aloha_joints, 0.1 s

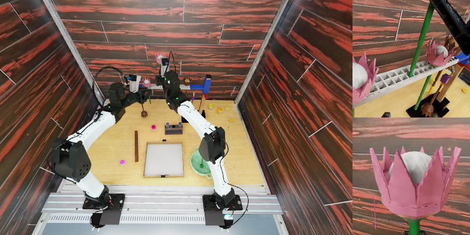R joints 34 126 128 6 17 -2, 567 25 434, 95 30 12, 30 -95 0, 8. L joints -14 97 82 7 26 -10, 493 100 345, 75 -65 -13, -62 -75 23, 33. Camera -112 -47 859, 63 -2 -78, 0 -100 2
[-0.251, 1.699, 1.435, 0.126, 0.460, -0.175, 0.36, 0.593, 2.195, 2.241, 0.097, 0.288, -0.037, 0.09]

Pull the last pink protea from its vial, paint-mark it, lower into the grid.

[-0.251, 1.699, 1.435, 0.126, 0.460, -0.175, 0.37, 0.594, 2.200, 2.215, 0.073, 0.289, -0.037, 0.07]
